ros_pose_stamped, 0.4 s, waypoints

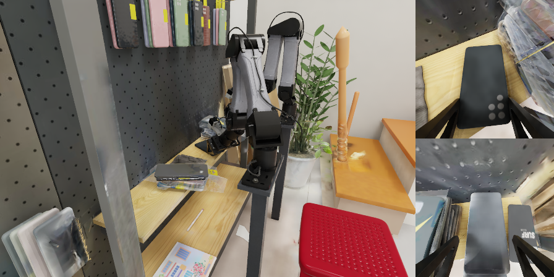R 281 -271 99, 73 -10 -68, -14 -99 -1, 92. L 265 -22 16, 63 -32 -71, -46 -89 0, 77. Camera -101 809 448, 40 -83 -39, -90 -43 -1
right_pose: {position: {x: 0.2809, y: -0.2707, z: 0.0987}, orientation: {x: 0.913, y: -0.064, z: 0.402, w: 0.024}}
right_gripper: {position: 0.0915}
left_pose: {position: {x: 0.2650, y: -0.0220, z: 0.0164}, orientation: {x: 0.897, y: -0.220, z: 0.372, w: 0.088}}
left_gripper: {position: 0.0772}

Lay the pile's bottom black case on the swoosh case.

right_pose: {position: {x: 0.2718, y: -0.2702, z: 0.0828}, orientation: {x: 0.924, y: -0.063, z: 0.376, w: 0.025}}
right_gripper: {position: 0.0920}
left_pose: {position: {x: 0.2616, y: 0.0079, z: 0.0569}, orientation: {x: 0.906, y: -0.182, z: 0.376, w: 0.074}}
left_gripper: {position: 0.0661}
